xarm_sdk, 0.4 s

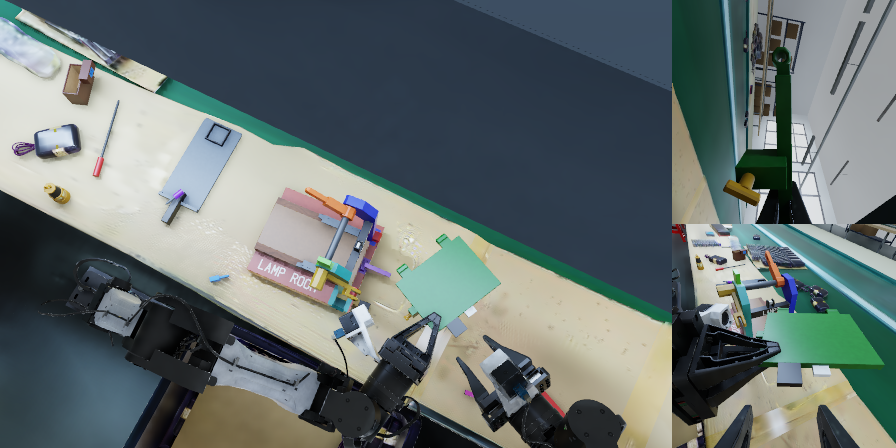R 189 -186 239, 43 81 -39, 90 -42 11, 47. L 207 -115 214, 98 -18 6, -2 18 98, 8. Camera 64 -26 1053, 24 12 -96, 45 -89 0
right.set_servo_cartesian([189.2, -186.4, 238.5, 164.0, -65.9, 79.3])
right.set_gripper_position(418)
left.set_servo_cartesian([206.9, -115.2, 213.7, 86.6, 10.0, 78.7])
left.set_gripper_position(71)

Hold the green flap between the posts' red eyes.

right.set_servo_cartesian([206.4, -164.0, 227.2, 165.1, -65.6, 77.3])
right.set_gripper_position(429)
left.set_servo_cartesian([207.0, -115.6, 214.3, 86.4, 9.9, 78.3])
left.set_gripper_position(0)
